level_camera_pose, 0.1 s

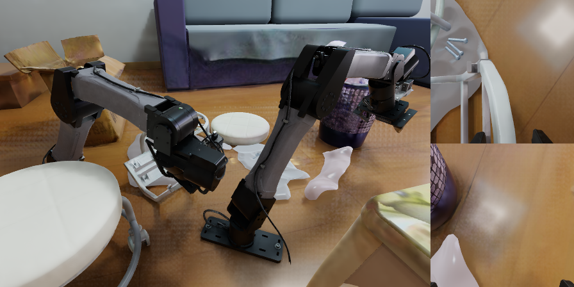R 532 296 639, 53 78 32, 51 1 -86, 92. L -57 375 463, 14 79 60, 72 33 -61, 36. Camera 488, 0 50 86, 100 0 0
R633574410553578532551501414092 L486594366514579560572533439036

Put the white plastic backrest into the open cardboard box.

L487593367516579559573531439029
